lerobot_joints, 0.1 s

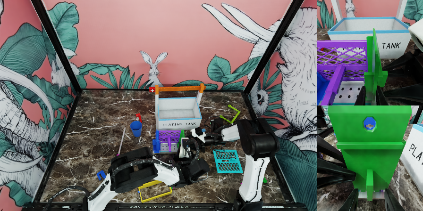R joints 6 118 51 -3 -74 -70, 314 -107 51, -1 97 -25, 100 1 -2, 39. L joints -72 124 66 16 -68 -40, 281 -79 81, 96 1 -27, 1 -100 0, 14. Camera -136 48 887, 64 -1 -76, 0 -100 1
{"right_j1.pos": 6.1, "right_j2.pos": 118.0, "right_j3.pos": 50.9, "right_j4.pos": -3.3, "right_j5.pos": -74.4, "right_j6.pos": -69.6, "right_grip.pos": 42, "left_j1.pos": -72.4, "left_j2.pos": 124.3, "left_j3.pos": 66.2, "left_j4.pos": 16.0, "left_j5.pos": -68.4, "left_j6.pos": -40.0, "left_grip.pos": 15}

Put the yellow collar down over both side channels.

{"right_j1.pos": 6.3, "right_j2.pos": 118.1, "right_j3.pos": 50.7, "right_j4.pos": -2.5, "right_j5.pos": -74.3, "right_j6.pos": -69.2, "right_grip.pos": 0, "left_j1.pos": -72.3, "left_j2.pos": 124.1, "left_j3.pos": 65.7, "left_j4.pos": 17.2, "left_j5.pos": -68.3, "left_j6.pos": -39.2, "left_grip.pos": 0}
